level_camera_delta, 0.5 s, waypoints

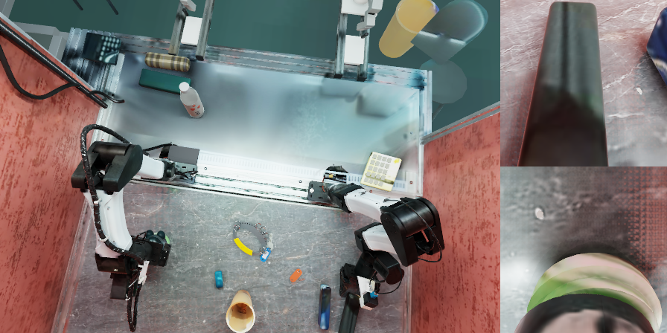R -319 901 -99, 0 100 1, -98 0 21, 92. L 340 939 -253, -28 47 -84, -95 -4 29, 63. Camera 949, 0 98 19, 100 0 0

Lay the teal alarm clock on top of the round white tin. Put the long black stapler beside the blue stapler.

R501437503500499500501 L506437520494499499501
